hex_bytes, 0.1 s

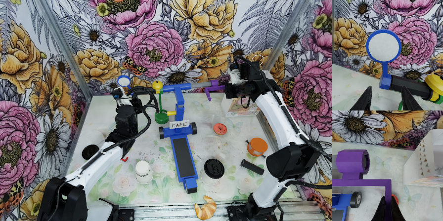R 303 566 596, -11 71 69, 99 -1 16, 8. L -159 538 529, -13 1 99, 93 -35 13, 44. Camera 860, 0 77 64, 100 0 0

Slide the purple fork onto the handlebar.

8067C880680B8027F4FFF800800800800800800886
